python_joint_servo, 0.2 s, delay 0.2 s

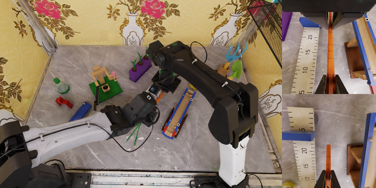R joints 31 123 112 -77 5 66, 367 -95 124, 7 -5 -100, -57 -82 0, 8. L joints -55 95 59 -11 -11 -15, 280 -32 118, 55 -42 -73, -58 -81 3, 14. Camera 10 -9 726, 49 3 -87, 2 -100 -2
right.servo_j([0.546, 2.140, 1.947, -1.344, 0.081, 1.158])
right.gripper.move(0.008)
left.servo_j([-0.962, 1.662, 1.022, -0.193, -0.196, -0.267])
left.gripper.move(0.014)

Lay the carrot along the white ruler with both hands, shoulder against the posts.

right.servo_j([0.602, 2.316, 2.158, -1.422, 0.058, 1.250])
right.gripper.move(0.005)
left.servo_j([-0.845, 1.598, 0.893, -0.085, -0.090, -0.136])
left.gripper.move(0.011)
